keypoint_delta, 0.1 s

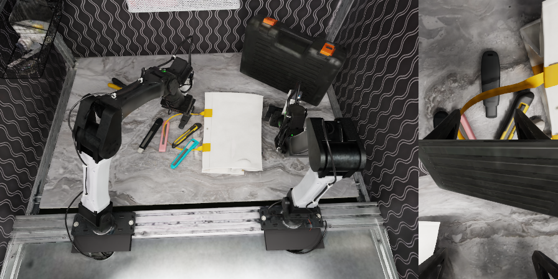R 271 819 565, 7 43 90, 98 16 -15, 95. L -110 809 562, 12 96 25, 93 -2 -38, 62. Camera 885, -1 88 47, 100 1 0

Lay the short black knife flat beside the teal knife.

L500502499488505495496502490
